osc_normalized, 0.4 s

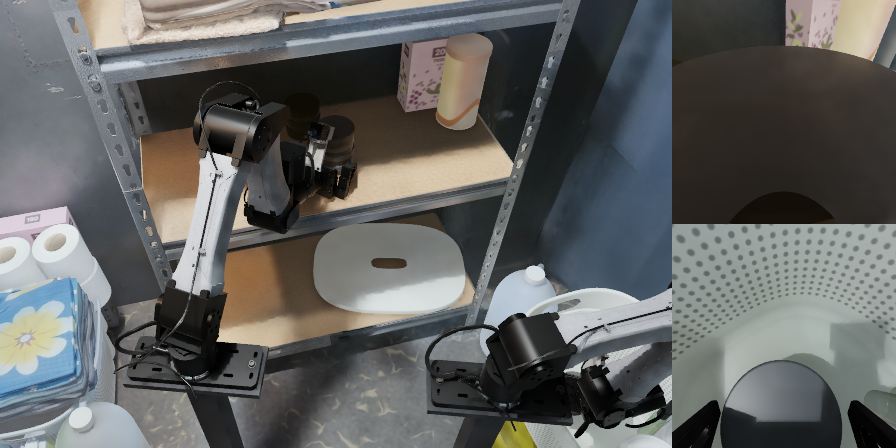R 177 -476 -293, 63 -10 -77, -18 -98 -1, 94. L 488 64 20, 88 -42 -23, -43 -90 0, 94. Camera -417 -24 823, 67 6 -74, 9 -100 0

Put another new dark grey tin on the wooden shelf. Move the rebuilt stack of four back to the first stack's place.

[0.000, 0.001, -0.003, 0.000, 0.000, 0.000, -1.00, 0.000, 0.000, 0.000, 0.000, 0.000, 0.000, -1.00]
